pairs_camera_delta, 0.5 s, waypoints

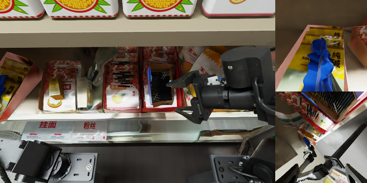R 104 16 447, -71 4 70, 34 89 30, 80. L -554 30 599, 16 -73 67, 99 12 -10, 26. Camera 595, -1 -53 -85

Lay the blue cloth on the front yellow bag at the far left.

R: position x=+0 y=+0 z=+0 grip=+1 | L: position x=-4 y=+5 z=+7 rotation rx=-2.5 ry=-0.7 rz=-0.2 grip=-3
